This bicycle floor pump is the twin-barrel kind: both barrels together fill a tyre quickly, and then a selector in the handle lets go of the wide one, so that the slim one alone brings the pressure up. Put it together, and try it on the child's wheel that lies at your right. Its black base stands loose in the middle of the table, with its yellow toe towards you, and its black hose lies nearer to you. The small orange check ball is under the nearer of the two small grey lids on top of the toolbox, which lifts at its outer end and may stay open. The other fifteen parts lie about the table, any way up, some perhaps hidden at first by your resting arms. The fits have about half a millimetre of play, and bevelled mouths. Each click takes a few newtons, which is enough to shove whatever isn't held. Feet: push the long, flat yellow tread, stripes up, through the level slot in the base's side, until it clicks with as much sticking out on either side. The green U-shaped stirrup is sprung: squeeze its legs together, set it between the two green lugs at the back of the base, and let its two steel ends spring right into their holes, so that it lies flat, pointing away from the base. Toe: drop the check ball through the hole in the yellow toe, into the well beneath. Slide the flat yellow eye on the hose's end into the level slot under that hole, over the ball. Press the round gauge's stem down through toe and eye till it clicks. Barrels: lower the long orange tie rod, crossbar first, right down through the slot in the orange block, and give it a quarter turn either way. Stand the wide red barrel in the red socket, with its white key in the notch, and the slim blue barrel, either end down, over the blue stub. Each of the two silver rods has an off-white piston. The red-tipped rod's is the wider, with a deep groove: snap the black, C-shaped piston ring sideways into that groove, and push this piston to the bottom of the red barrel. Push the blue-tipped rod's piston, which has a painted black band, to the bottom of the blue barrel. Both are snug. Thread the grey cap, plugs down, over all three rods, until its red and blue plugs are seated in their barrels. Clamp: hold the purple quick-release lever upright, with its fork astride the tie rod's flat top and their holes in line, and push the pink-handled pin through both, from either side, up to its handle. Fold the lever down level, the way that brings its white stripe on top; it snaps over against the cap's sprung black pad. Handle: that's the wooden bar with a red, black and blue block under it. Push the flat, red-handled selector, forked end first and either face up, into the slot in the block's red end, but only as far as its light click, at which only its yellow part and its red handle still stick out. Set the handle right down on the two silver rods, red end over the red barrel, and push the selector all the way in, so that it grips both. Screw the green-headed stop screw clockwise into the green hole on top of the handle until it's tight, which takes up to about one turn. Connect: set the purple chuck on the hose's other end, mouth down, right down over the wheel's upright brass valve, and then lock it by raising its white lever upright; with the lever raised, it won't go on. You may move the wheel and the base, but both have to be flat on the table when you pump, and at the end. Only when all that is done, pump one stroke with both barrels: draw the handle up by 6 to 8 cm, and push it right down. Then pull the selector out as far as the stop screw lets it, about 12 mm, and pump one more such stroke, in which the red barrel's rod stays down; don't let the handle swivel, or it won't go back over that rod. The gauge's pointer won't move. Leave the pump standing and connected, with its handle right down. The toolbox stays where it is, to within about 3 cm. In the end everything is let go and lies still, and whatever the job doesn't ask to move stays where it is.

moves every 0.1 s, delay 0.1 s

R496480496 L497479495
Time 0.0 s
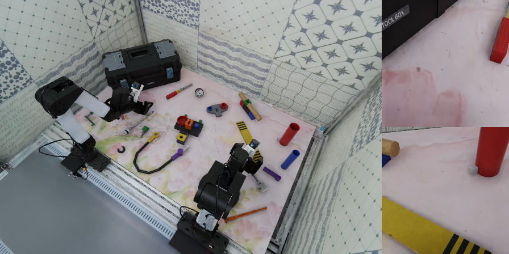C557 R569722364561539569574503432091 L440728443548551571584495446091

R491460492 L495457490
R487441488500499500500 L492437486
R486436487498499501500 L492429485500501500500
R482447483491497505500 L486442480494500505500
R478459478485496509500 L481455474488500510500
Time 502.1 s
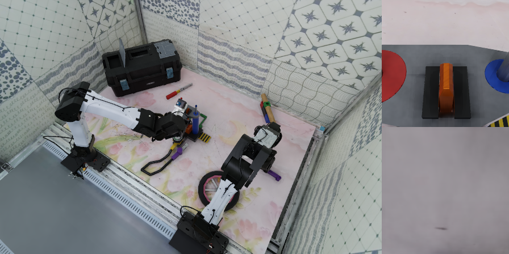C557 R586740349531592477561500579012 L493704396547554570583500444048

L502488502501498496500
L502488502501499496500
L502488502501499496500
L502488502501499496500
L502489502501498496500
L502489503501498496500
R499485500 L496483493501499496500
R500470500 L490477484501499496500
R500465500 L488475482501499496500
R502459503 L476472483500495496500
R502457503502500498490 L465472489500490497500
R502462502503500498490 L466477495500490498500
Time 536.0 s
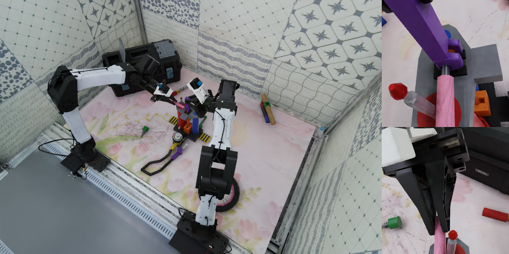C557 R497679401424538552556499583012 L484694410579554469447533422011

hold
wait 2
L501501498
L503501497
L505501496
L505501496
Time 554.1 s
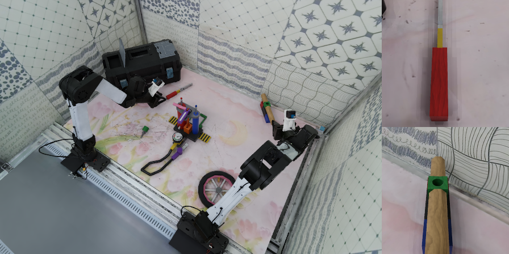C557 R605718402493531595600498509049 L463732452567556548558499419037

R500501502 L506484506505499495500
R499502501 L506484505505499495500
R499501501 L506484505504500495500
R499501502 L505486504504500496500
R499501502 L505486504504500496500
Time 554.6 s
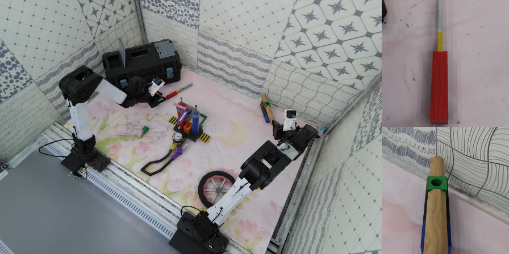C557 R605718402492532595600498509049 L463732452568555548559499419037

R499501501 L505486505504499496500
R499501502 L505486505504499496500
R499501502 L505486505504499496500
R499501502 L505486504504500496500
R499501502 L505486504504500496500
R499501501 L504487504503500496500
R498501501 L504488504503500497500
R498501501 L504489503503500497500
R498500501 L503489504503499497500
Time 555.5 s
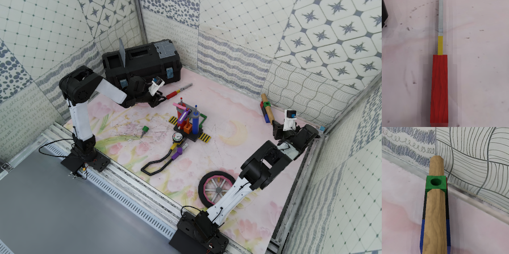C557 R605718403492532594600499509049 L464731453568554549559499419037

R498500501 L503489504503499497500
R498500501 L503490503503500497500
R495510512 L506493505502500497500
R493519522 L509496508502500497500
R494518520 L509497508502500498500
R492517523 L509501508
R495510524502499499500 L509502507
R500504522503500497500 L508502507
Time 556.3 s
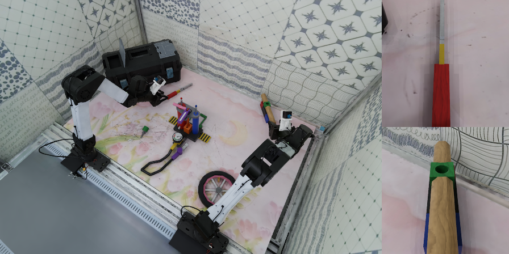C557 R603727409489533594599503510049 L466732455569553549559499419037

R501504521503501497500 L508501507502499498500
R500504518502501498500 L508500507502499498500
R500502517502501498500 L508499507502499497500
R499501516502501498500 L507499507502500497500
R499499512502501498500 L505498505502500498500
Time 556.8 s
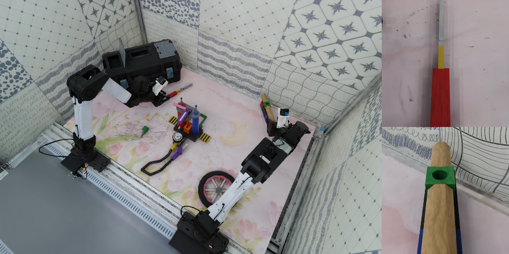C557 R603730414489532594599502510049 L468734456569553549559499419037

R499499511501501497500 L506498506502500498500
R499499512 L506498507502499498500
R500499513 L507500507502499498500
R499501513 L507501506
R498502509 L506500504
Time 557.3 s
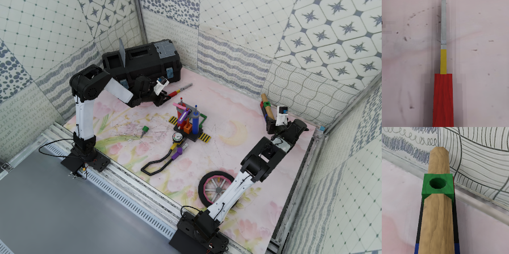C557 R603730418490531594599500510049 L470736458569553549559499419037

R498502506 L505497504
R498501504 L504495503502500498500
R499500504 L503495503502500498500
R498500504 L503496503
R498500504 L503496503
R498500503 L503496503
R498500503 L503496503
R498500503 L502496503
R498500504 L502497502
R498500504 L501498501
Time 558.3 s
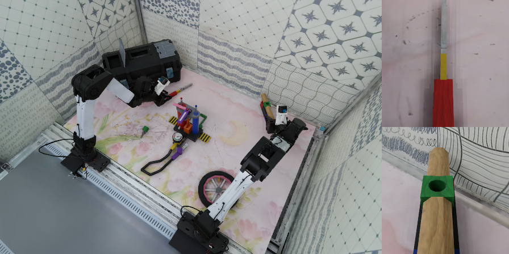C557 R603730418491532594600500510049 L470736459569552550559499419037

R498500503
R499500503
R499500503
R499500502
R499500502
R499500502
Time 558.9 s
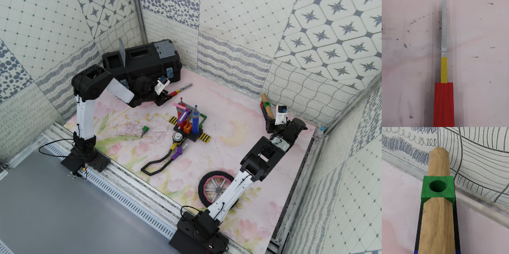C557 R603730419491532594600500510049 L471735459569551550559500419037

R499500503
R499500503
R499500502
R499500502
R499500502
R499500502
R499500502
R499500502
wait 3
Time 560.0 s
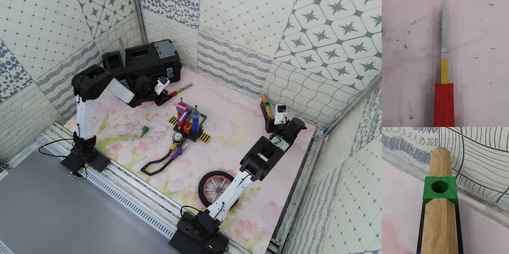C557 R602731419491532594600500510049 L471735459570551551559500419037

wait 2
R501499500501500500460 L503504502
R501499500501500500460 L506507504
R500499500501500500469 L507506505
R501499500500500500477 L508502506
R500500499500500500477 L509498507
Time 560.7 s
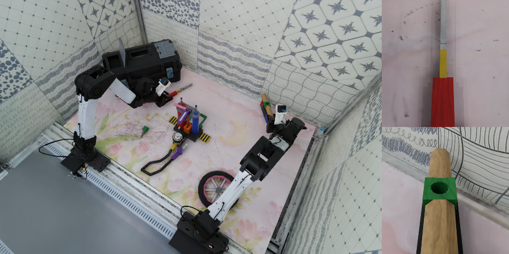C557 R603731419491531595600500510024 L472739459569553550559499419037

R500499500500500500477 L509499507
L508500506
L507500505
L508499506
L506500505
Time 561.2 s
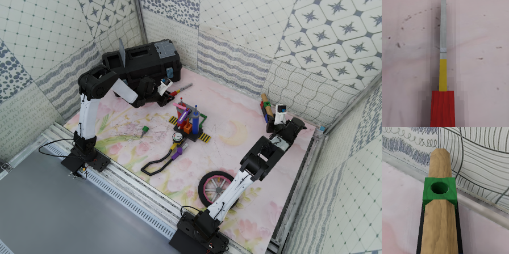C557 R603731419491531595600500510024 L474739461569552550559499419037

L505500503
L502500502
hold
L502500501
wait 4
L501500501500500500463
L500500500500500500463
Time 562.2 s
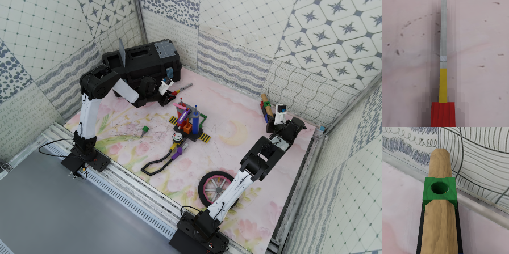C557 R603731419491531595600500510024 L475739462570551550559499419017

L500500500500500500484
L500501500500500500487
L500500500500500500487
L500500500500500500487
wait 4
R500482500 L500482499
R500464500 L500463499
R500457500 L499456499
R499450500 L500450500
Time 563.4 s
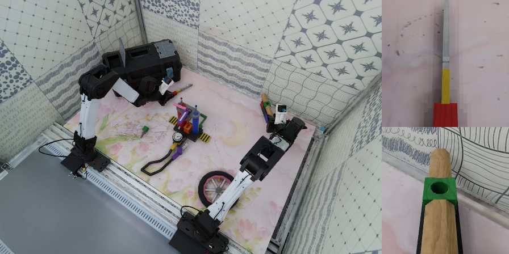C557 R603730419491533594600502509024 L475736461569553550559499419014

R488439495503497498490 L499450497508504498490
R478428490505494496490 L496455490513508499490
R480433491506494495490 L495468489512507500490
R474435490507491494490 L495472488514509500490
R469443489506489495490 L497471489516510499490
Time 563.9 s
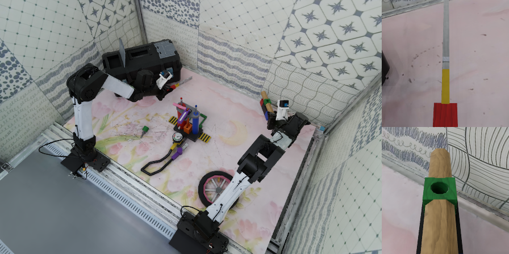C557 R599716416490535593599503510024 L474725460571549551556506417014

R461451484504488497490 L497467487518511498490
R458449482505487497490 L497460488521512496490
R457443482506486496490 L498455488522513495490
R458441482507486496490 L498455488523513495490
R458441482507486496490 L498456487523513496490
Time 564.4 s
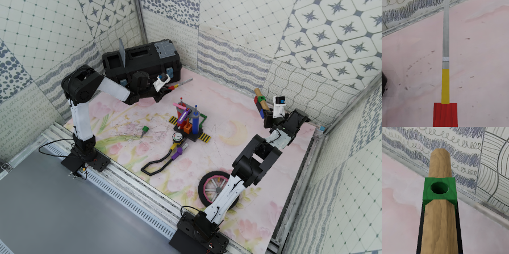C557 R588706411481536591598504519024 L473719455577541549545520413014

R457444480506485497490 L496457488523512496490
R456448480506485497490 L496459488522512496490
R455450478505485498490 L495459487522512496490
R454451477505486498490 L495460486522513496490
R454452477505486499490 L495460485522513497490
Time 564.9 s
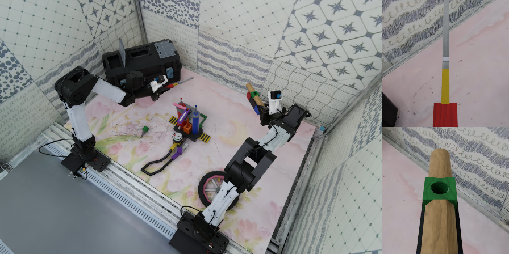C557 R576692405471535589595502530024 L472711451584530546535536413014

R454452476505486499490 L495460485523513497490
R454453476505485499490 L495461484523513497490
R454454476505486500490 L494463483522512497490
R453453475505486500490 L493464482522512497490
R453450475505486500490 L493464482522512497490
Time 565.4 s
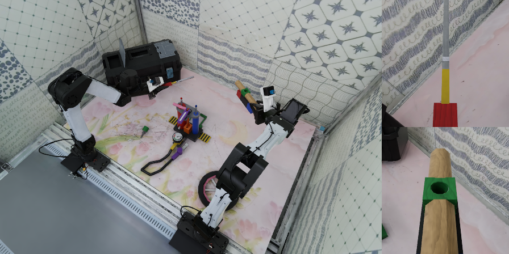C557 R564681399462536585592503540024 L471702446589521540524553418014

R454449475506485500490 L493464482522512497490
R454447475506485499490 L493465482522513497490
R453447474507485499490 L493466481522513497490
R452449472507485500490 L492468481521513497490
R449451470507485501490 L492469480521512498490
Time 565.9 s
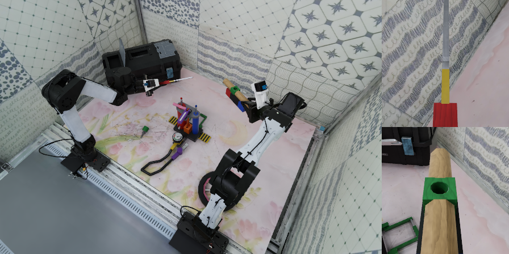C557 R552670393453537580586502550024 L470694442594512531515568428014

R448454469506485501490 L492469479521512498490
R448456469506485502490 L492469479521512498490
R447462468506484502490 L492471479521512498490
R446467467507484502490 L491472479520512499490
R446472466506484503490 L492473479520512499490
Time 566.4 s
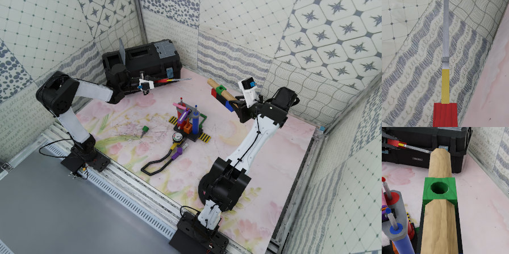C557 R537661385443538573579502561024 L469686437598505520508581442014

R445478466507484503490 L491472480520512499490
R444485465506484504490 L492472480520512499490
R446491465504484505490 L492472482519512499490
R461490474504488505490 L492468479522513499490
R475487481505492505490 L491466477524514499490
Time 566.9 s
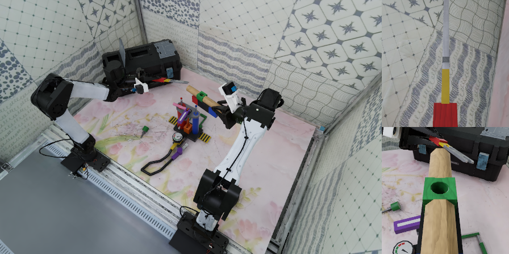C557 R520659377433538563569500573024 L467678431600501508503592460014

R485487486505495505490 L490465475525516499490
R488487488505495505490 L489466474525516499490
R488486489505495505490 L491476480518512500490
R488486489505495505490 L492480479516511500490
R488485489505496506490 L494483479514511501490
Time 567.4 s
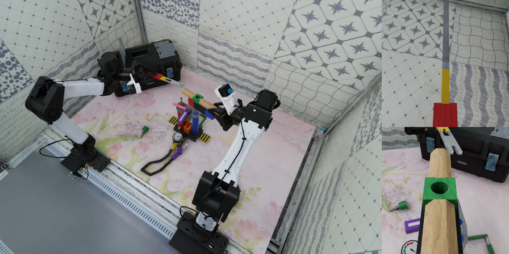C557 R519660376432538563568500573024 L466668425600499492500599485014

R488485490505496506490 L494482480514510500490
R489485490505496506490 L494482482513508500490
R489485490505496506490 L497488483509506500490
R489485490505496505490 L500492485505504500490
R489485490505496506490 L502494486503503500490
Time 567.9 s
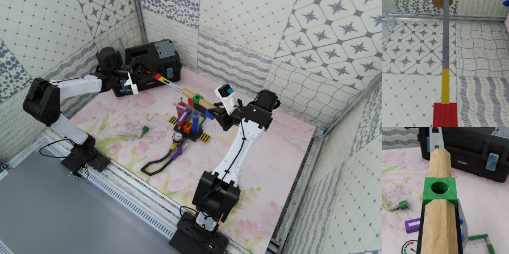C557 R519660376432538563568500574024 L466664421599500484499600497014

R489485490505496506490 L503493486502502500490
R489485490505496506490 L502492488
R489485490505496506490 L502492488
R488485490505496506490 L501492489
R487486491505495506490 L500492490
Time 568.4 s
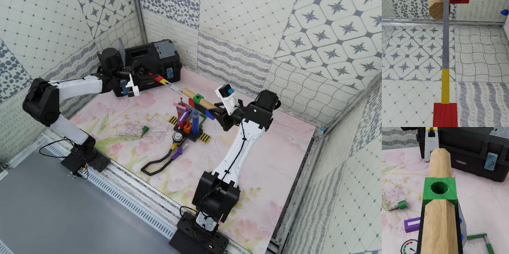C557 R520659375433538563569500573024 L467664419599501483499600498014

R487486492505495506490 L499493491
R488488494504495506490 L499493491
R488488494504495506490 L499493491
R488488494504495506490 L499493491
R488488494504495506490 L499494491
R488488494504495506490 L499493491
R488488494504495506490 L499494491
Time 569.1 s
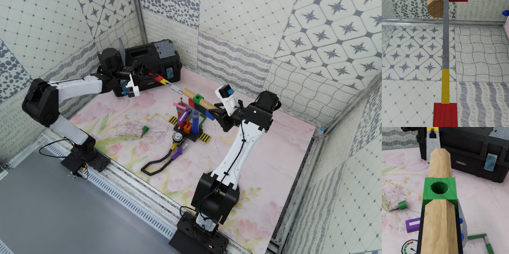C557 R519659375433538564568499573024 L467663419599501484499600498014

R489490495504495506490 L499496492
R490491496504496505490 L500497493
R491491497503496505490 L500497493
R491491498503496504490 L500497493
R492491499503496504490 L500497493
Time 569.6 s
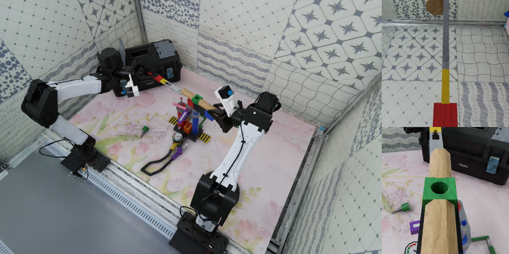C557 R519658374432537563568499573024 L467663418599500484499600498014

R492491499503496504490 L500497493
R492491499503496504490 L500497493
R492491499503496504490 L500497493
R492491499503496504490 L497498496
R492491499503496504490 L495499499
R492491499503496504490 L493500501
R492491499503496504490 L493500502
R497495500 L492501503
R506500502 L491502505
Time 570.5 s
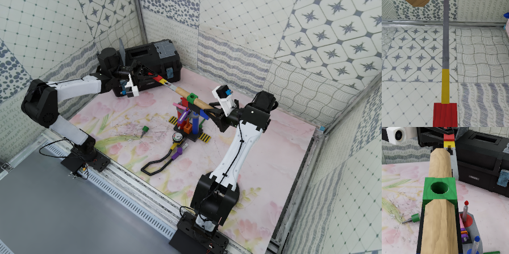C557 R514655373425529560563501578024 L467663418598500483499600499014

R509503503499504497490 L489502507
R510504503499504496490 L490503506
R510505503499504496490 L493502504
R510505503499504496490 L495502502
R511505503498505495490 L496501501
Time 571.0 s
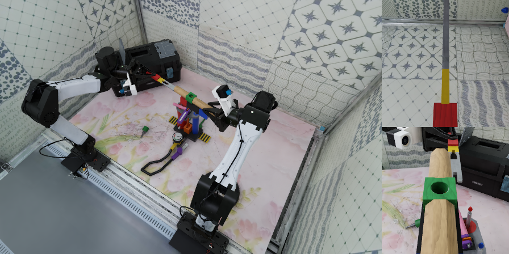C557 R514654373425528559562501578024 L465663420599500483499600498014

R511506504498505495490 L496501501
R511506504498505495490 L496501501
R511506504498505495490 L496501502
R511506504498505495490 L496501502
R511506504499505495490 L496501502
R511506503499504495490 L496501502
R511506503498504495490 L496502502
R510506503498504495490 L497501501
R510506503498504496490 L499501500
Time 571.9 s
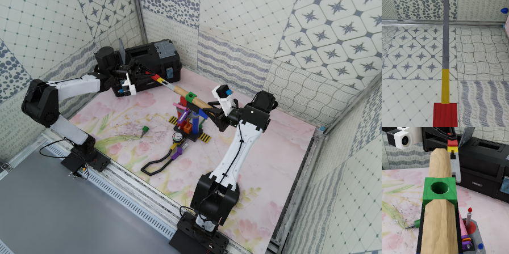C557 R514654373425528559562501578024 L464663420598500483500600499014

R510506503498505496490 L499502500
R510506504498505496490
R510506504498504495490 L499502500
R510506503498504495490
R510507503498504496490
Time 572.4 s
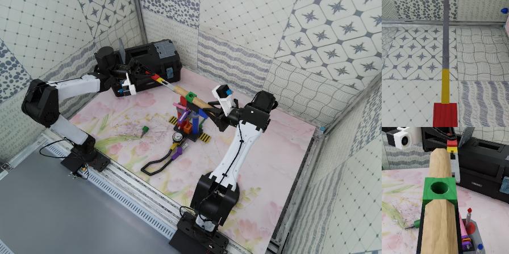C557 R514654373425528560562501578024 L464663420598500482500600499014

R510506503498505496490 L499502500
R510507503498505496490 L499502500
R510507503498504495490
R510507503498504496490
R510508503497504496490
R510507503497504496490
R510507503497504496490
R510507503497505496490
R511507504498505496490
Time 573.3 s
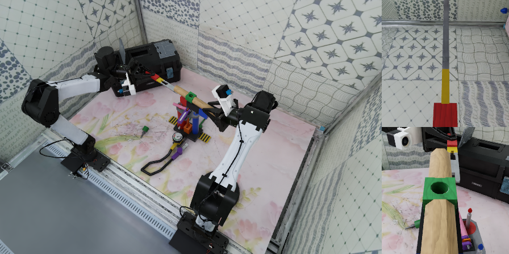C557 R514654373425528560562501578024 L464663420598500482500600499014

R511507504498504496490
R511507504498504495490
R510507503498504496490
R510507503498504496490
R510507503497504496490 L503499497
R510507503497504496490 L506498494
R510507503498504496490 L508498492501501500490
R510507504498504496490 L509497491
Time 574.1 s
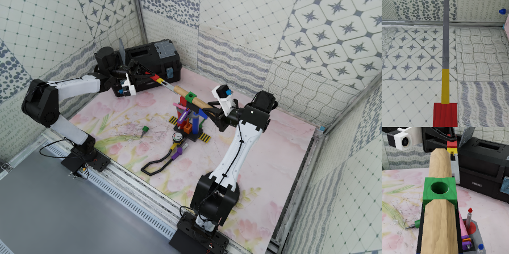C557 R514654373425528560562501578024 L464664419598500481499600499014

R510507504498504496490 L508497491
R510507504498504496490 L508497493
R511507504498505496490 L506497494
R511507504498505496490 L506496494
R509507504498504496490 L506496493
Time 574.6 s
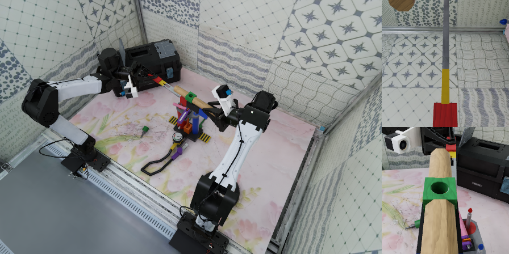C557 R514654373425528560562500578024 L467664417598500480500600500014

R508507503498504496490 L505495493
R508507503497504496490 L503495495
R508507503497504496490 L501495497
R508507503497504496490 L501496497
R508507503497504496490 L501496497
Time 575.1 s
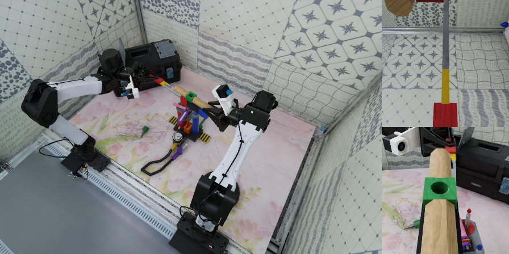C557 R514654373425528560562500578024 L468664416598501480499600500014

R508507503497504496490 L501496497
R507506502498503496490 L501496497
R506504502499502497490 L501496496
R504503501 L501496496
R502501501 L500496497
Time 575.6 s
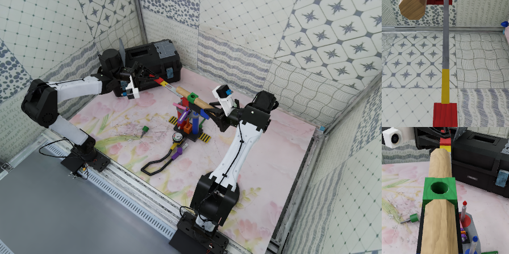C557 R515656373427531561564500577024 L468663416598501480499600500014

R502501501 L500497498
R502501501 L500497498
R502500501 L500497498
R502500501 L500497498
R502500501 L500497498
R502501501 L500497498
L500497498
L500497498
L500498499
hold
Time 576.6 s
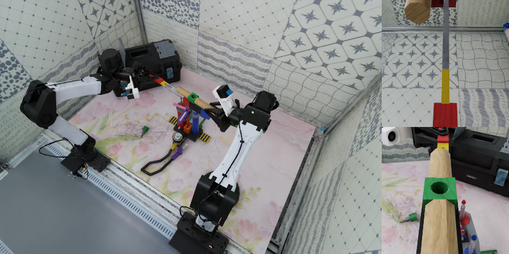C557 R516656373428532561564500576024 L468663415598501481499600500014

hold
hold
hold
hold
hold
